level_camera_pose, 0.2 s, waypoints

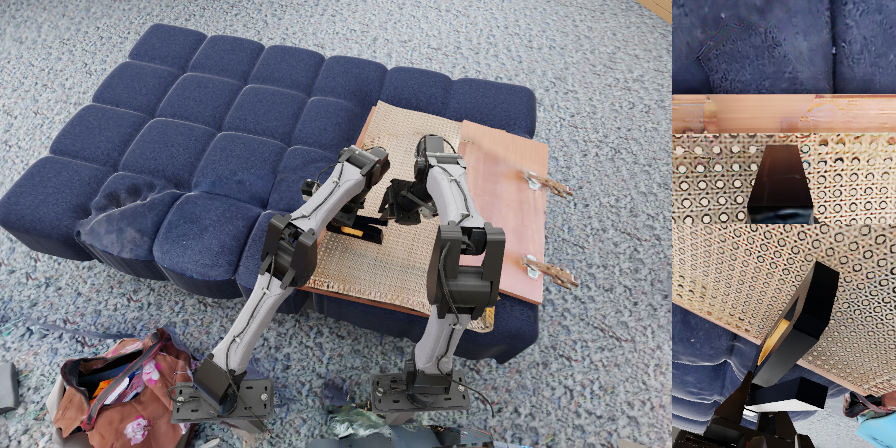R 128 814 542, -46 87 17, 7 23 -97, 15. L 15 891 579, -25 96 12, 33 -3 95, 22. Camera 963, 1 85 53, 100 -1 0
R532704386454587517507523403015 L504723395475596512533497595022

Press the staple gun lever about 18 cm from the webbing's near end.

R532703385454587517509523403015 L504724395474596512533497594000
